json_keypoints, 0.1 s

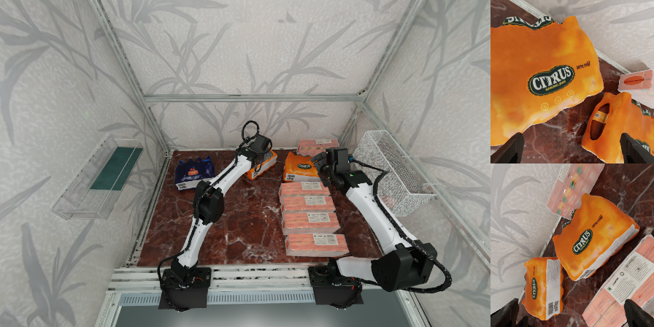R 382 -274 267, 75 -7 -65, -60 -48 -64, 92. L 522 -29 182, 66 -24 -71, 26 -82 52, 82. Camera -116 57 901, 64 0 -77, -1 -100 -1
{"right": {"points": [291.7, -265.7, 345.5, 415.6, -247.4, 302.9, 348.9, -301.5, 231.7]}, "left": {"points": [442.4, 0.4, 267.1, 534.8, -70.1, 208.0, 508.6, 13.0, 155.5]}}

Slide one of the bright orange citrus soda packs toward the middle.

{"right": {"points": [291.6, -265.6, 345.5, 415.9, -247.1, 303.2, 348.5, -301.8, 231.3]}, "left": {"points": [501.6, 60.7, 251.0, 580.1, -12.3, 186.6, 583.6, 51.3, 157.1]}}
